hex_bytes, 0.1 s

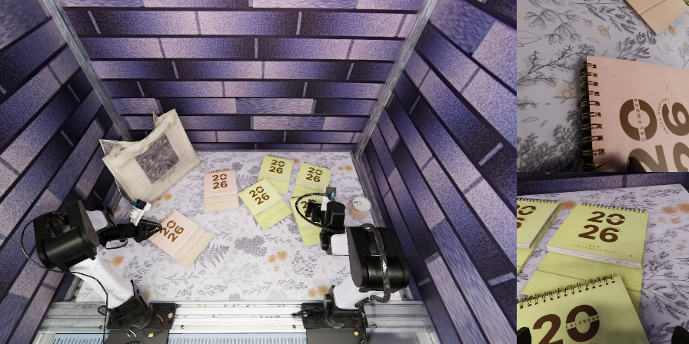R 263 805 506, 5 42 90, 100 4 -7, 95. L -399 862 426, 67 60 44, 73 -40 -55, 32. Camera 882, 1 77 64, 100 -1 0

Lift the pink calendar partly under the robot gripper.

8008008008008008000007FE801805800800800AAE
